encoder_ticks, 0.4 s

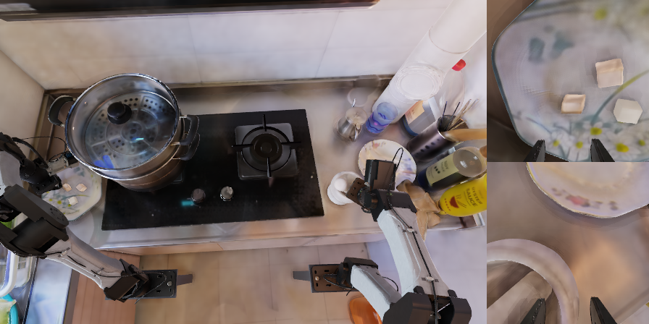R joints -8 66 41 -43 11 26, 242 -377 100, 33 -24 -91, -59 -80 0, 37. L joints 43 123 100 -63 -1 95, 316 607 73, 6 6 -100, -78 -62 -8, 37. Camera 28 5 924, 37 -2 -93, -3 -100 0
1959,2804,2514,1557,2174,2347,37,2538,3444,3190,1335,2042,3124,37

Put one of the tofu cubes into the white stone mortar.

1958,2804,2515,1554,2181,2348,0,2538,3444,3190,1335,2042,3124,36
